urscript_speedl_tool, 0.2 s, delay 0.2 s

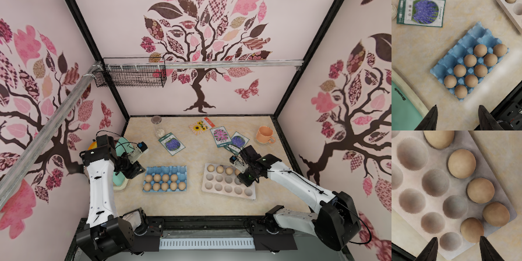R 242 786 335, -9 98 19, 72 -7 69, 49. L -267 668 338, 33 88 34, 72 0 -70, 49. Camera 888, -1 77 64, 100 1 0

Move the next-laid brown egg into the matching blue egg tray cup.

speedl(in_tool([-0.022, 0.021, 0.013, -0.03, -0.06, 0.11]), a=5) # right
rq_move(122) # right
speedl(in_tool([0.000, 0.000, 0.000, 0.00, 0.00, 0.00]), a=5) # left
rq_move(123) # left
